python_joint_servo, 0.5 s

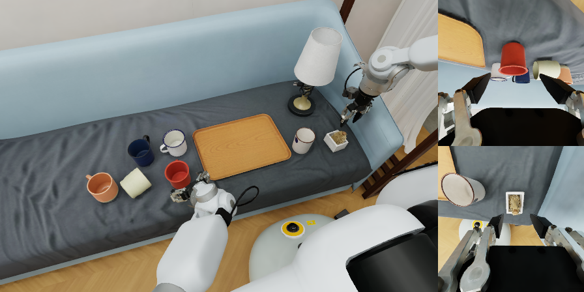R joints 30 47 -99 85 143 -40 35, 474 -273 149, 0 0 -100, 7 -100 0, 58. L joints 64 -24 11 -107 94 2 42, 439 394 125, 69 18 -70, -32 95 -7, 99. Camera 12 406 974, 52 -17 -84, -31 -95 0
right.servo_j([0.523, 0.820, -1.729, 1.478, 2.490, -0.698, 0.614])
right.gripper.move(0.058)
left.servo_j([1.115, -0.414, 0.196, -1.866, 1.638, 0.033, 0.733])
left.gripper.move(0.099)

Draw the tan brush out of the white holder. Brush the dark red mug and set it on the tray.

right.servo_j([0.422, 0.916, -1.802, 1.361, 2.443, -0.598, 0.492])
left.servo_j([0.982, -0.585, 0.231, -1.601, 1.707, -0.051, 0.622])
